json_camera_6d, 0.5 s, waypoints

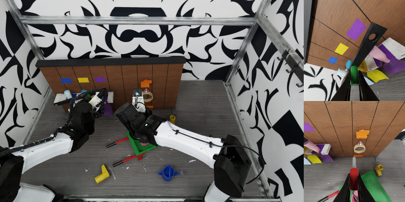R -54 35 783, -4 -35 94, 100 -2 4, 16. L -293 -9 839, -24 -62 74, 63 49 61, 18. Camera 870, 2 -63 -78
{"right": {"position": [-0.054, 0.035, 0.783], "rotation": [-0.010, -0.936, -0.351, 0.999, -0.025, 0.038], "gripper": 0.016}, "left": {"position": [-0.293, -0.009, 0.839], "rotation": [0.742, -0.612, -0.275, 0.627, 0.486, 0.609], "gripper": 0.018}}

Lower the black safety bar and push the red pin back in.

{"right": {"position": [-0.054, 0.035, 0.783], "rotation": [-0.009, -0.936, -0.351, 0.999, -0.025, 0.039], "gripper": 0.002}, "left": {"position": [-0.284, 0.015, 0.872], "rotation": [0.888, -0.454, -0.067, 0.348, 0.570, 0.744], "gripper": 0.017}}
